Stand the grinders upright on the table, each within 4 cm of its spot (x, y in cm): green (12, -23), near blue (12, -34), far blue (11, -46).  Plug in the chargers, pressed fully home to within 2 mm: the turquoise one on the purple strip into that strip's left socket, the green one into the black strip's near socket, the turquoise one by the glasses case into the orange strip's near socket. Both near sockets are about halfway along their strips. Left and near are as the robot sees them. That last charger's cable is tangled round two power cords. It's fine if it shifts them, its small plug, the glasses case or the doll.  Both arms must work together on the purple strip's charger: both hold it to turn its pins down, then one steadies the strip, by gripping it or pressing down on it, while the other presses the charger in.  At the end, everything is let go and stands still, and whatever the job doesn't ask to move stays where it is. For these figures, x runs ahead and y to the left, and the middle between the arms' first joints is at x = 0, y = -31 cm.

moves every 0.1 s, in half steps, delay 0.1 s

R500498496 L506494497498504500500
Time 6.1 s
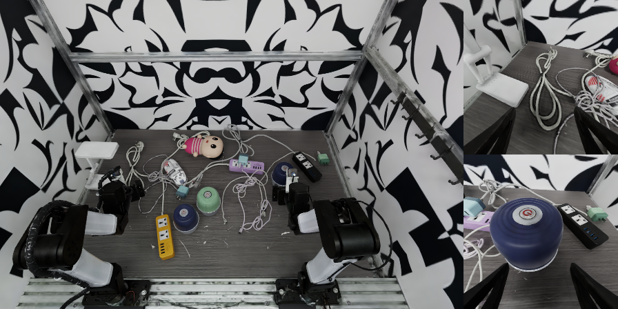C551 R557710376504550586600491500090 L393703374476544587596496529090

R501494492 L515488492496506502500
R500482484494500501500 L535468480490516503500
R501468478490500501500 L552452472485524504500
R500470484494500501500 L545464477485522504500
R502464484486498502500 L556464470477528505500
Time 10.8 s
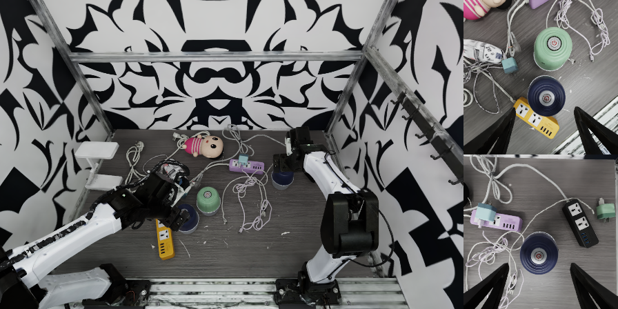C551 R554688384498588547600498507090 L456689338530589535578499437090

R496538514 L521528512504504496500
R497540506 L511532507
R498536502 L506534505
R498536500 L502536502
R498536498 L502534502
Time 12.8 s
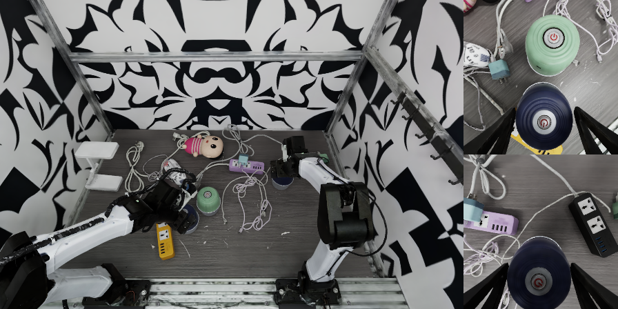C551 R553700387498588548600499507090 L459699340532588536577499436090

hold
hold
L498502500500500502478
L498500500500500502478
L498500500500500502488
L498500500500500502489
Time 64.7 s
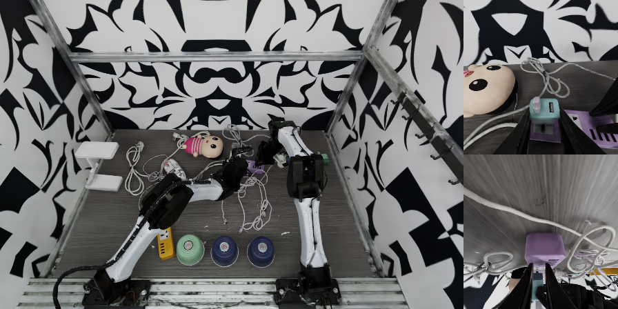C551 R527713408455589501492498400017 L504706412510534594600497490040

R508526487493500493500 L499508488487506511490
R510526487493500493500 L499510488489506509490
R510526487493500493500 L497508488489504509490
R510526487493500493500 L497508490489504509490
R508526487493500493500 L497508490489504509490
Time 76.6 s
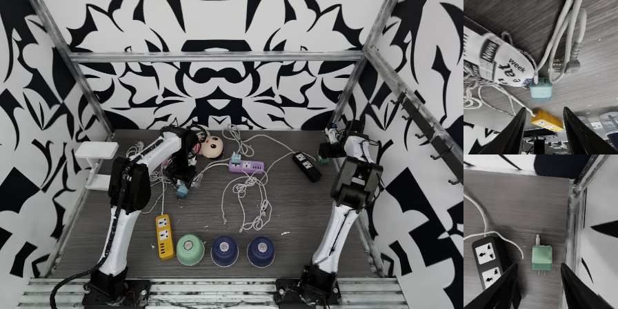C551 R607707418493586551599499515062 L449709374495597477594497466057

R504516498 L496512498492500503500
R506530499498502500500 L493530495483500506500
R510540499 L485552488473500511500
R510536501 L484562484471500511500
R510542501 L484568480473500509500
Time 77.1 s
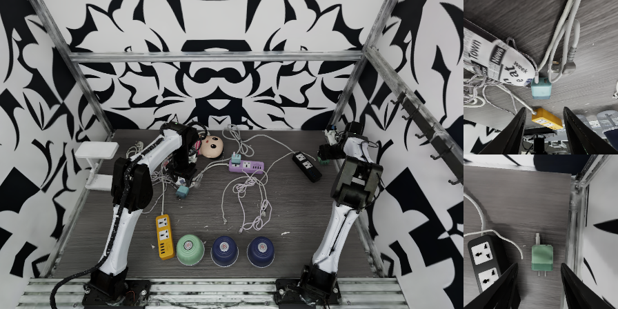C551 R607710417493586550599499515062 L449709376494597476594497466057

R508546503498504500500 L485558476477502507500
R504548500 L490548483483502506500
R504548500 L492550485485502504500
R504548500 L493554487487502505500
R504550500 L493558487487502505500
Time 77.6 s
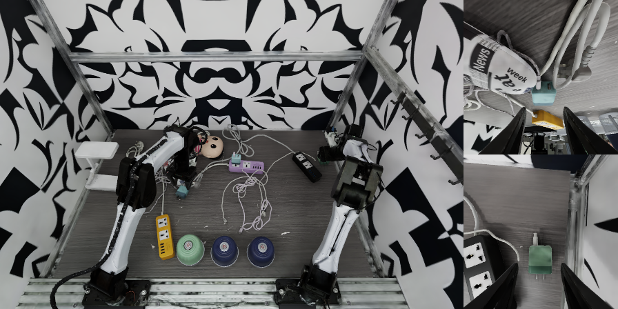C551 R607712417494585552599498514062 L448713374492595470594498467057

R502552500 L493560487487502505500
R502554498494502501500 L493562489487502505500
R502554498494502501500 L493562489490502503500
R500548496494502501500 L493558489490502503500
R500542496 L495552489490502503500
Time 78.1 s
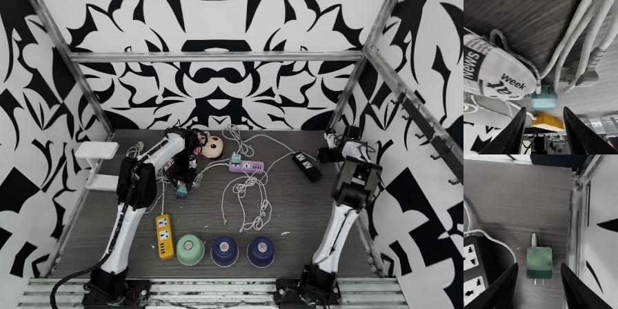C551 R608715418494585552599498514062 L447715374492595469594498467057

R500538496 L497544494492502503500
R502536498 L495542493492502503500
R500536498 L495542493492502503500
R500536498 L495542493492502503500
R500532496 L495538491492502503500
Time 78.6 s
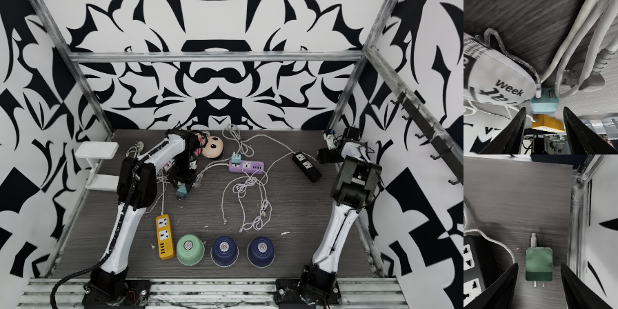C551 R608717418494586552599498514062 L447717374491594468594498467057

R500518498 L495526493494502501500
R500504500 L496510496
R500496502
R500496502
L500496500
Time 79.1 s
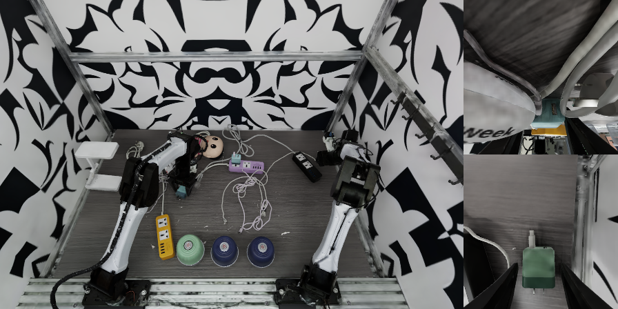C551 R608720417494587550599499513062 L447722373490593465594498467057

L500496500
L500496500
L500496500
L500496500
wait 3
R500498502502500500463 L500496500500500500468
R500498502502500500463 L500496500500500500468
R500498502502500500481 L500496500500500500483
R500498500500500500485 L500496500500500500485
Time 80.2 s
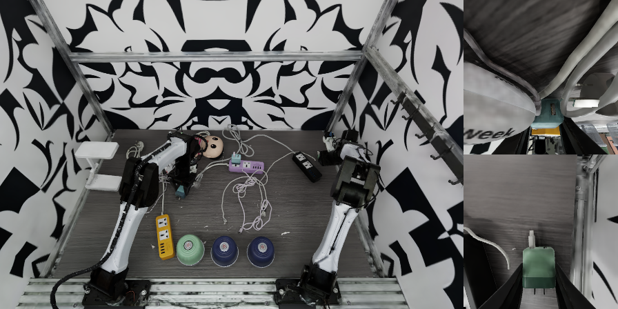C551 R608720417494587550599499513041 L447722373490593465594497466040

R500498500500500500485 L500496500500500500485
R500498500500500500485 L500496500500500500485
R498490500 L500490498502500498490
R498484498 L500484496505502494490
R494462495 L499466490512508487490
R493438493 L501448488520512480490
R489408491 L505426491531516471490
R489380489 L510412497540518464490
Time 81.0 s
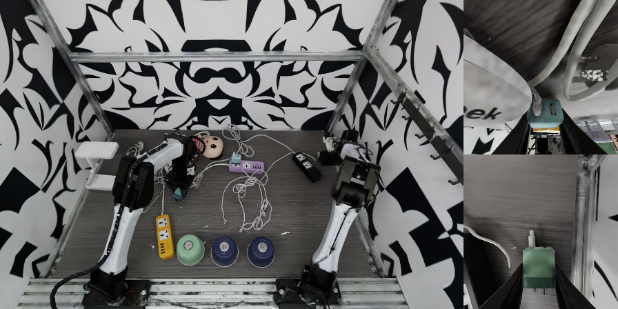C551 R607720416494587548599500513041 L445719368492594467593495463040

R476370481506502499490 L514420498543520459490
R461376469506502497490 L517432496545522457490
R439412453504504498490 L520456498541524458490
R424450439 L526468501541524460490
R424478439500506500490 L529476507539522462490
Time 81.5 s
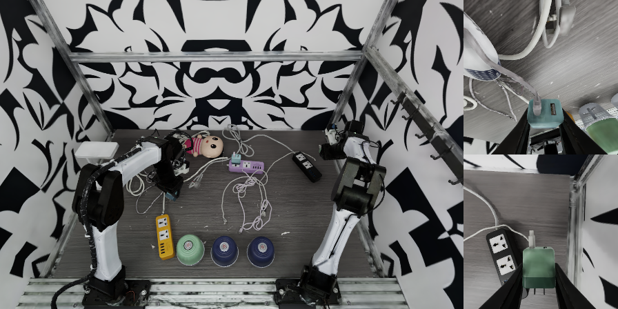C551 R601703411494587550599500512041 L442706361508599485587486452040

R434482448502508498490 L527478507538520464490
R441474455509510495490 L527476509538520464490
R442466459513510493490 L527474509538520464490
R459462475513508493490 L528472515534516470490
R458464477513508495490 L528472515534516470490
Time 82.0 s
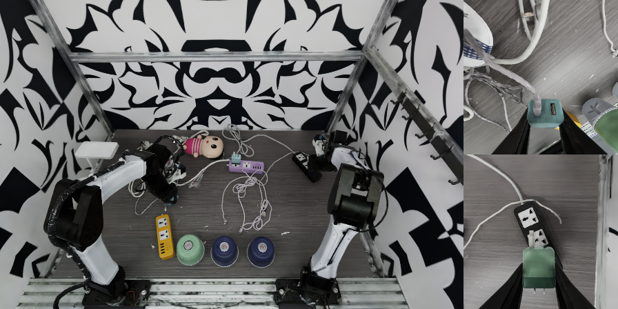C551 R586705396495589545600502509041 L442705355521598497580481442040

R455470473513508495490 L529474513534518468490
R441478455509508495490 L526474503536518466490
R452476466509506495490 L527472509532516469490
R455476471511508495490 L527470507534518468490
R455482469510510497490 L527468507538520466490
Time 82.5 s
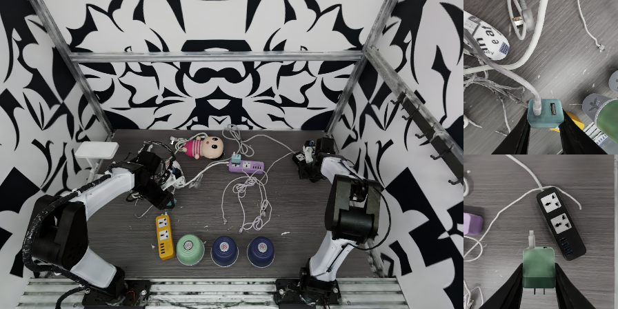C551 R575705388496588547600501507041 L442704351533594506574479436040

R450488460508510497490 L526470501538522466490
R448500462508508497490 L529464495543526461490
R454510466510508497490 L529460493547528455490
R465526474508508497490 L528458487552532452490
R474534483510508497490 L530454487554534452490
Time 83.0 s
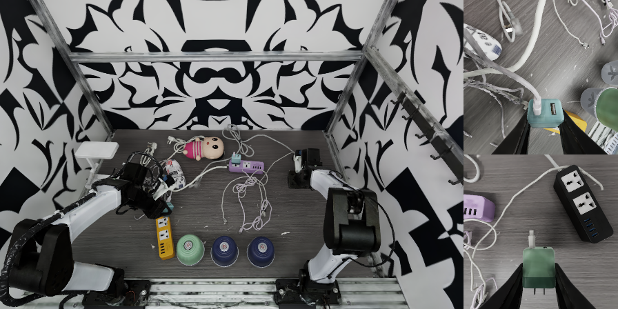C551 R564709378498589546600500504041 L441703344548587516565477428040

R484528498512506497490 L532450488558536450490
R489522505513504495490 L532448486558536450490
R496516514513504495490 L528450481558536450490
R498518514510502497490 L527452477558536452490
R501520510506502497490 L526460469558538452490
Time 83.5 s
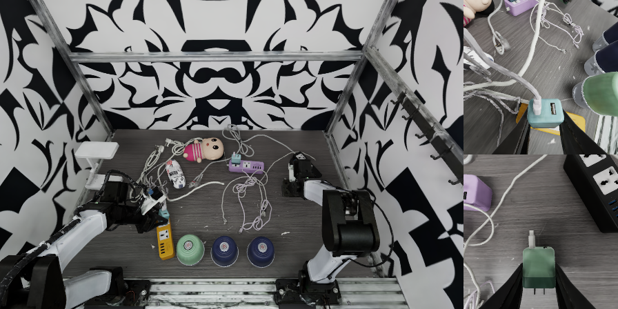C551 R560716374499587549600500502041 L440701337568569526552480417040

R501520508 L526466467558536454490
R501510508 L525466477551532464490
R501506508 L522468482546528469490
R502504504 L519470488543524473490
R502506502 L516478486537520474490
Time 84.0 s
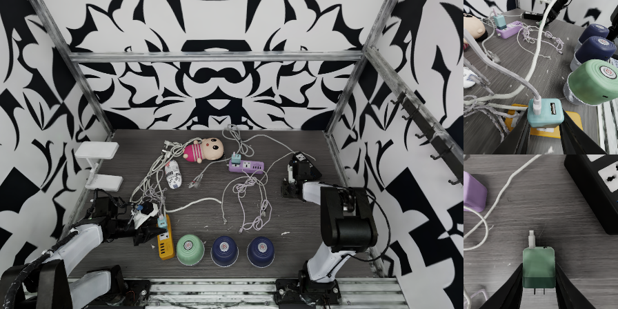C551 R560719375500586550600500502041 L441702330581551528539488409040

R502508500 L516482488531518477490
R502506500 L515480494529516479490
R500506500 L515482496528514481490
R502504500 L515486496524514481490
R502504500 L512484497522512482490
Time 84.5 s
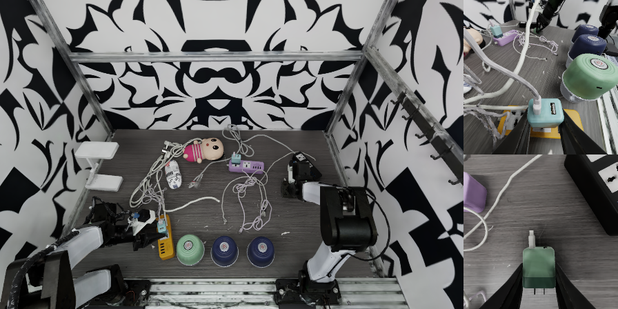C551 R560719376500586551600499502041 L441704326585544528534493406040

L512482501520510484490
L512482503520508484490
L514480504518508484490
L512480503516508484490
L512476503516506486490
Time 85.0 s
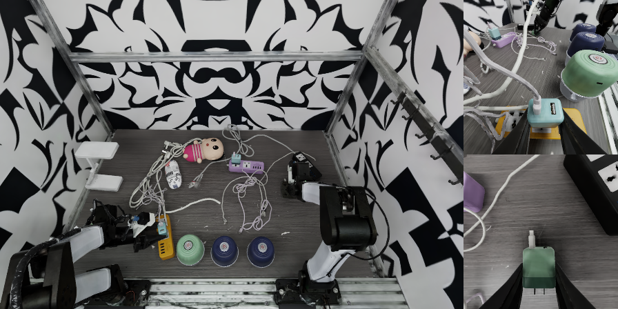C551 R560720376501586551600498501041 L442705326586542527532496405040

L512476503516506486490
L512476503516506486490
L512474503514506485490
L510476503512506487490
L508480501509504489490
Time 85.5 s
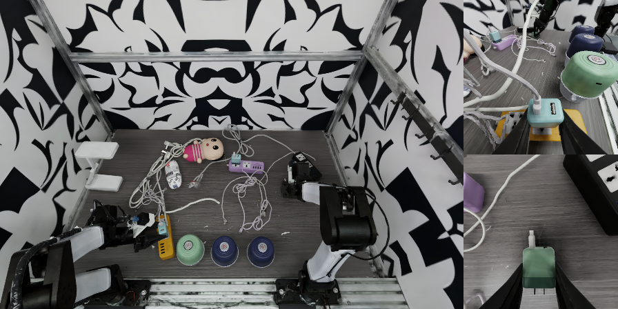C551 R560720376501586551600498501041 L442704326588540527531497405040

L506484503509504493490
L504490500505502494490
L502496500
hold
hold
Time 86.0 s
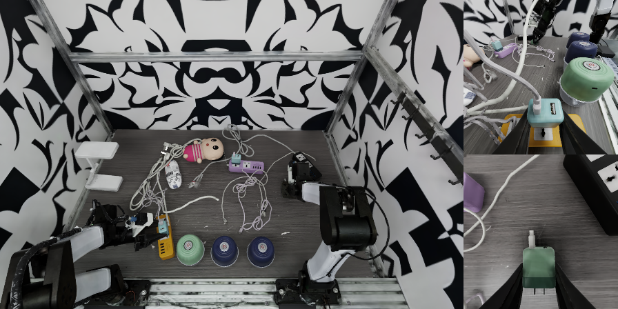C551 R560720376501586551600498501041 L443702326590534528529500404040

hold
hold
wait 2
R498500500500500500522 L500506500
R498500500500500500522 L500510500
R500500500496500502517 L498516500
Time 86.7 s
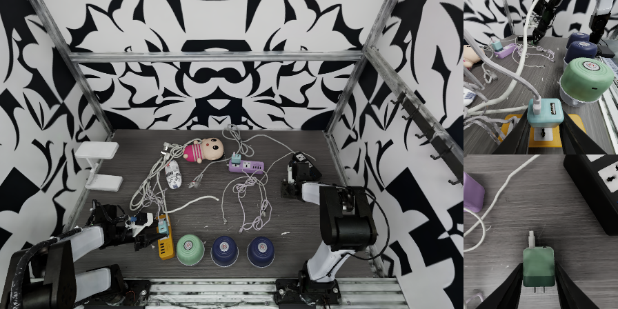C551 R560720376501586551600498501053 L443702326590534528529500404040

R502498500492500501500 L498522502496498504490
R502496500482500500500 L498520504
R502490502476500499500 L497516506
R502486504464500500500 L495512506
R501488494454502499500 L496508504
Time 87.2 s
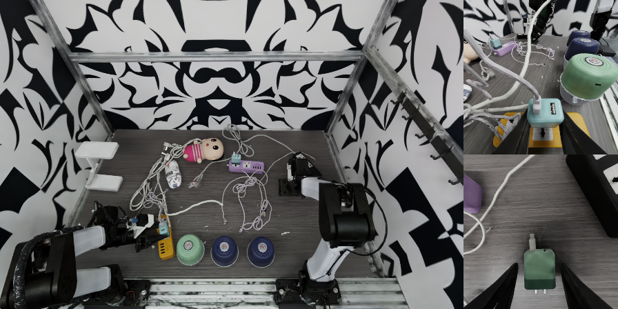C551 R560719377501589545600498502062 L443705327590534527529500404040

R502494484446500500500 L496506502
R501500470440500499500 L498506502
R501506460436500499500 L498506502
R501510456434500498500 L498506502
R499510454434500498500 L496506502
